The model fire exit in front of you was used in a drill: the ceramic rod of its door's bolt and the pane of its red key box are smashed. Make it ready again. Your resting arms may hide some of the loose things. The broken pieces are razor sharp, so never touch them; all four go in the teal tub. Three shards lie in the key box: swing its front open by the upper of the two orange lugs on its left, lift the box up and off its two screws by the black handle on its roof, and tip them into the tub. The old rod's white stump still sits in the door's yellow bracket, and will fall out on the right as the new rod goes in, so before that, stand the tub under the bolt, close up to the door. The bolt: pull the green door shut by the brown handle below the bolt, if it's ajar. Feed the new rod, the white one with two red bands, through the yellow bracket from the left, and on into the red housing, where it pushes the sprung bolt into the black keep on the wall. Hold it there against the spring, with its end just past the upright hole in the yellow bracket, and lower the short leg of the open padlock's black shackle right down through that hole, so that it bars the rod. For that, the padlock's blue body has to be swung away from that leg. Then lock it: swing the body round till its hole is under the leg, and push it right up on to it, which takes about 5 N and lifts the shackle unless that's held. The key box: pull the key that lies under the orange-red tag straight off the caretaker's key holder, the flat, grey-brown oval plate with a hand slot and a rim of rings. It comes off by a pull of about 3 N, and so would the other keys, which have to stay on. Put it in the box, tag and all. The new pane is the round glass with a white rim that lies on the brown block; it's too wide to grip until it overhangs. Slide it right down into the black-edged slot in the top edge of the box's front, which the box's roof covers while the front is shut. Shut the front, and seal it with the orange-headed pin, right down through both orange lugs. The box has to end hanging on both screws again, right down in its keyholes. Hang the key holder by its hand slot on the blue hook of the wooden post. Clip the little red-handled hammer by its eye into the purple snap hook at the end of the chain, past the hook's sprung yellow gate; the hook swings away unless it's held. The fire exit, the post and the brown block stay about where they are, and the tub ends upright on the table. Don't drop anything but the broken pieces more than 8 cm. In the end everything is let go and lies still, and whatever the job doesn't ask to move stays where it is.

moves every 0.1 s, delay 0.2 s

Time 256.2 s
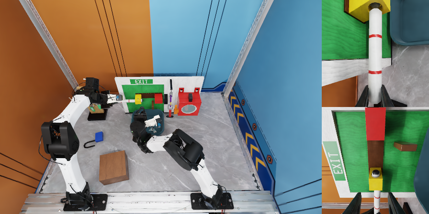C550 R470676393505500600500600500040 L430677411549572550501557418018

L488500499499497504500
L490503499499497504500
L492505499498497503500
L493507499498497503500
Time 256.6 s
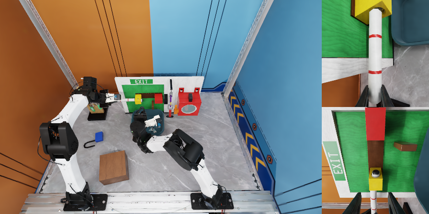C550 R470676393505500600500600500040 L429674411550571550500558419018

L494508500498497503500
L496507500498498502500
L498505500
L499504500
